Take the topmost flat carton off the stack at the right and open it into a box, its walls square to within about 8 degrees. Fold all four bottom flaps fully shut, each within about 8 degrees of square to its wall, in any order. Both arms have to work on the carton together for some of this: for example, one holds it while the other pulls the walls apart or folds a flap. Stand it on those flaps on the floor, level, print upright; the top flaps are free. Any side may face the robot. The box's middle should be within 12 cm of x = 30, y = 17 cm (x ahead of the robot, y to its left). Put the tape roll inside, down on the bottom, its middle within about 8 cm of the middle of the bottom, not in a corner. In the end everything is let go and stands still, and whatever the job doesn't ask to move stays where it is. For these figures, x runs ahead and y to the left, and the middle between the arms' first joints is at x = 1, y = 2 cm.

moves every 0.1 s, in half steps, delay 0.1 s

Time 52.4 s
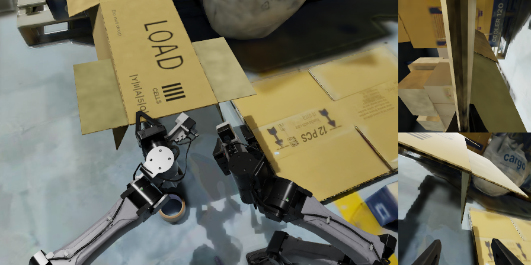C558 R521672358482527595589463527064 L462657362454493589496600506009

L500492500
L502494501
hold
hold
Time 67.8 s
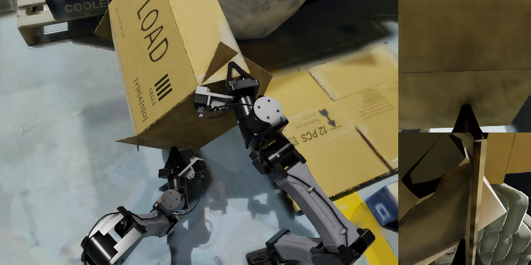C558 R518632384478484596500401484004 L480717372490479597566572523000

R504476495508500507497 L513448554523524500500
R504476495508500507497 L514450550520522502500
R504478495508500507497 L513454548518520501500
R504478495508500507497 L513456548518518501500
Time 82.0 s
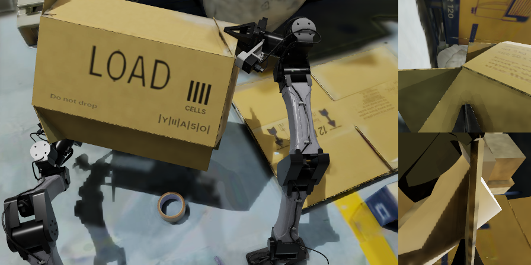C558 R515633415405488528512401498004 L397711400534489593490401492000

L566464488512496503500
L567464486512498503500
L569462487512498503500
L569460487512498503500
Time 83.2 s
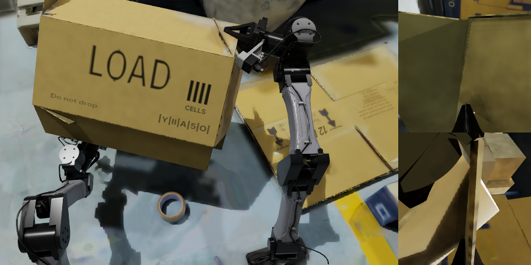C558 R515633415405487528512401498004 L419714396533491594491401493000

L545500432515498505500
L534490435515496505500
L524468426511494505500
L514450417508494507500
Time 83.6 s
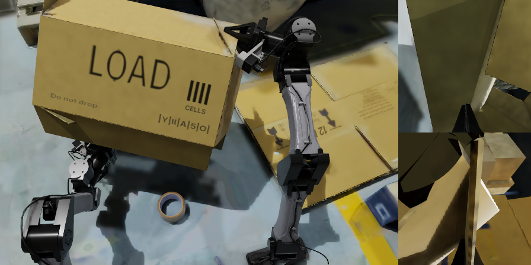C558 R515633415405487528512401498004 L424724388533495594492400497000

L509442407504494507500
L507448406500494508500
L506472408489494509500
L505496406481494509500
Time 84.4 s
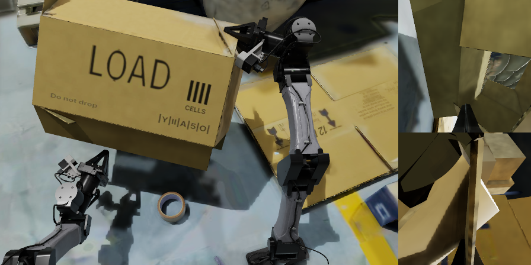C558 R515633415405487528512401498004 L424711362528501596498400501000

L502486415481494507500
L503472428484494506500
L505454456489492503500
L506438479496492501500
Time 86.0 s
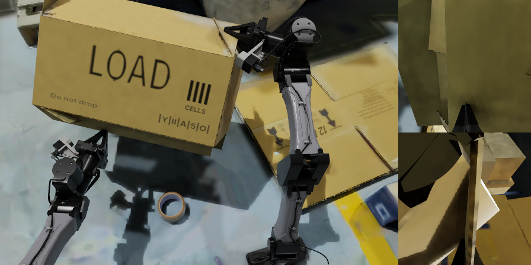C558 R515633415405487528512401498004 L427690371522506597500400506000

L515480525509500497500
L517478528509500497500
L517480526509500497500
L516480524509500497500
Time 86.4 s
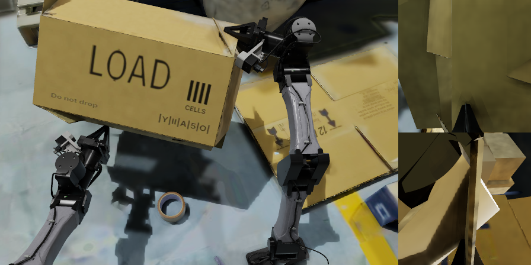C558 R515633415405487528512401498004 L428690374522506597500400506000

L516480524509500497500
L516482524509500497500
L517482522509500497500
L514482515507500496500
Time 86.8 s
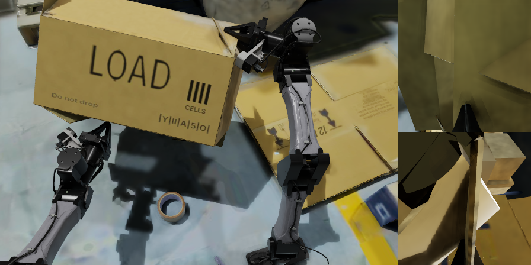C558 R515633415405487528512401498004 L428690377522506597500400506000

L514482508507500496500
L515482506507500496500
L515484506507500496500
L513484506507500496500
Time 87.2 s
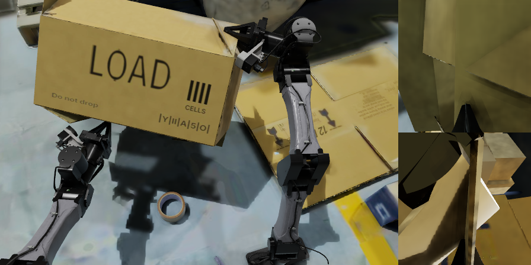C558 R515633415405487528512401498004 L428690378522505598500400505000

L512484503507500498500
L508488502
L504490501
L502494501
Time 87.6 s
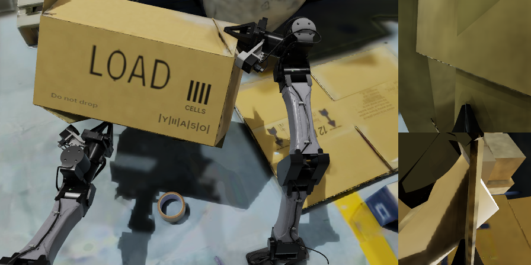C558 R515633415405487528512401498004 L430688379521503598499400503000

hold
hold
hold
hold
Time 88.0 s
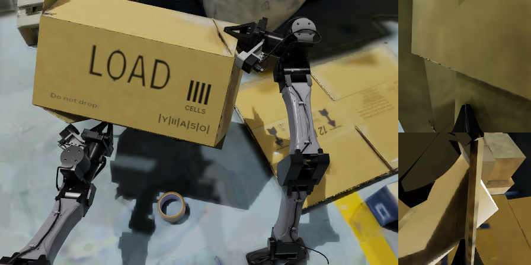C558 R515633415405487528512401498004 L430688379521502598499400502000

L504510472493502502500
L509518442486502506500
L510526415479504508500
L507526421479502508500
L503536420476502512500
L504558416471502514500
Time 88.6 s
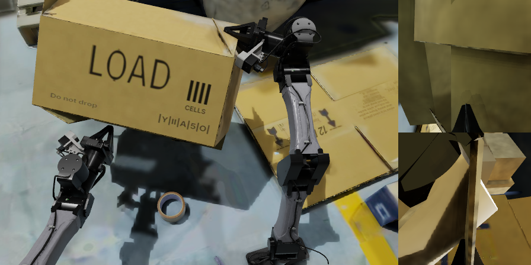C558 R515633415405487528512401498004 L432685370524504597499400504000

L506578404461502518500
L502566423468502516500
L504568424466502517514
L509584421461502520506
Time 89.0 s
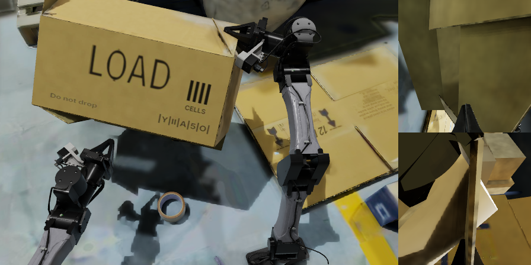C558 R515633415405487528512401498004 L434687359525512596503401512001

L511592420457504519500
L516596419454504522500
L516606419449504525507
L512602431453502524507
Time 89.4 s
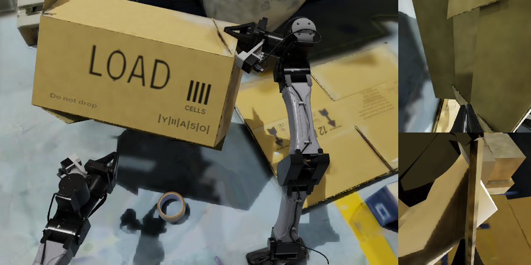C558 R515633415405487528512401498004 L439692350527526593509404525004

L512602431453502526512
L514598431451502525508
L510582438458504523500
L510578438458502523508
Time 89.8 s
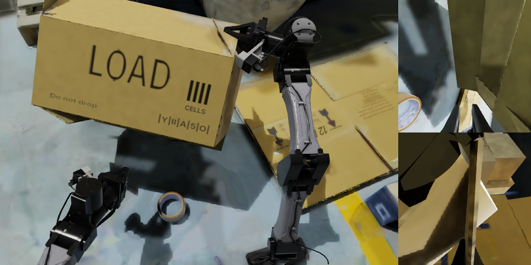C558 R515633415405487528512401498004 L445704343528546584518411543016

L510582436455502524508
L511576443458502523500
L509586440453500524508
L509590436449500525508
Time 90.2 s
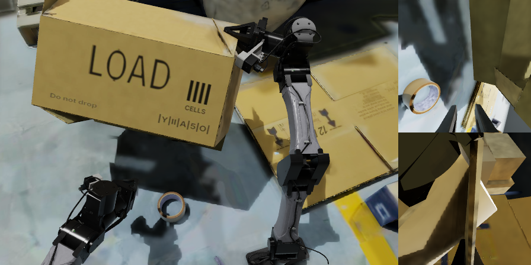C558 R515633415405487528512401498004 L451711337527560575527420554025

L503578440456500522500
L502582436453500524508
L503584432451500525508
L501572440456498522500
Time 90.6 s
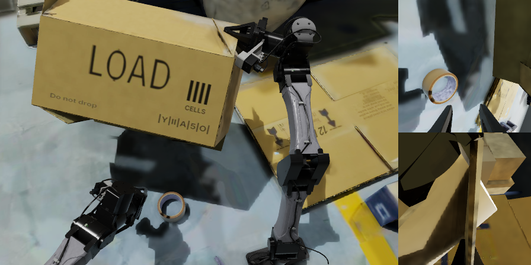C558 R515633415405487528512401498004 L457720332524574563535433566036

L500576444453500526506
L497576445448500528506
L505578454443502531500
L505578454438504532500
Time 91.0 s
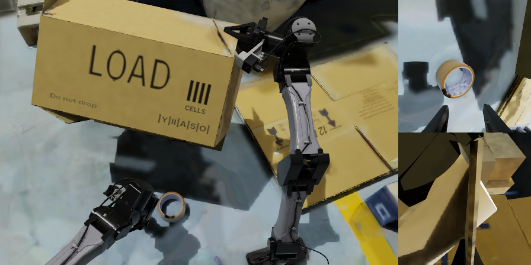C558 R515633415405487528512401498004 L463729329519586548541448575044

L491560453451502525500
L486550454451504525500
L485544454450504523500
L489542461450504523500
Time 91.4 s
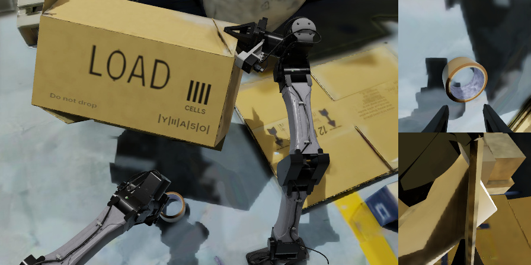C558 R515633415405487528512401498004 L468735331513594533547465581044

L478540454456504520500
L470534447458504521500
L470528447461504520500
L476528455461506520500
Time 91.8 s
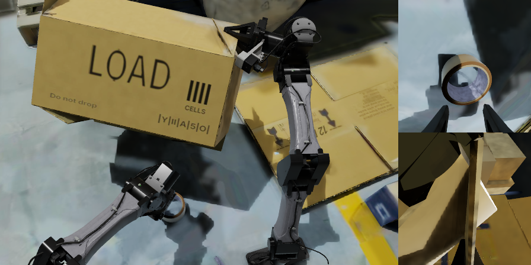C558 R515633415405487528512401498004 L471739333509597523549476584044

L474530455459506519500
L472530452458506521500
L471528450458506521500
L465524448463506520500
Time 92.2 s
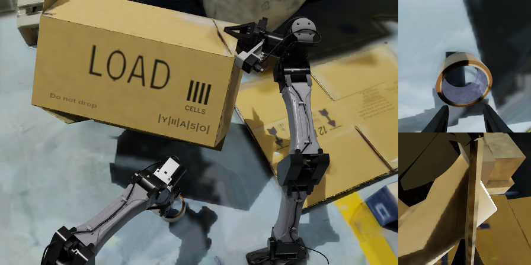C558 R515633415405487528512401498004 L474741334506599515551484584044

L462520445468504518500
L458514444470502516500
L460512446473502515500
L461510449473502513500
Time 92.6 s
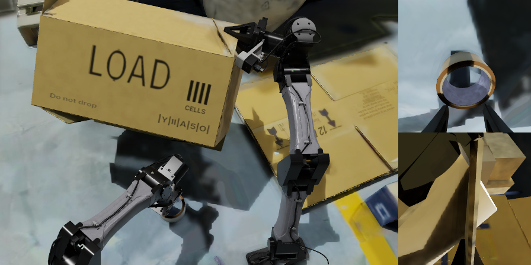C558 R515633415405487528512401498004 L474743334504599511552488584044

L463512449475502514500
L464510454475502514500
L466510461480500513500
L470508468483500509500
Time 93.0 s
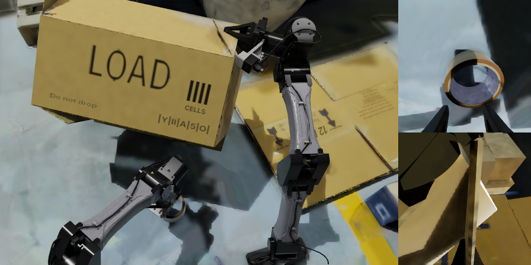C558 R515633415405487528512401498004 L473743331503600506554493584044

L478506477488498507500
L484504483492498506500
L491504487494500505500
L496504493
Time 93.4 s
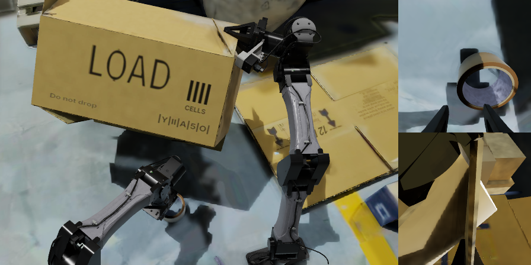C558 R515633415405487528512401498004 L470744329500600501553499584044

L497504495
L501504498
hold
hold
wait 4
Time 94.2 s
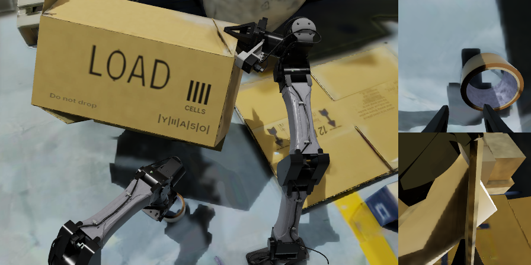C558 R515633415405487528512401498004 L469744328499600500553501585044

hold
L499524498
L496542493
L497540497
L509532513510500495496
L516524524513500491500
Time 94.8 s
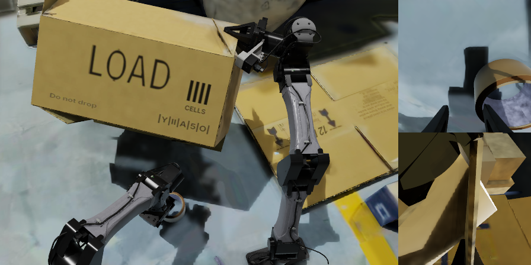C558 R515633415405487528512401498004 L466751324495600495553507584043

L517526522512500493500
L513526519510500495500
L511532518508498494495
L511538518507498496495
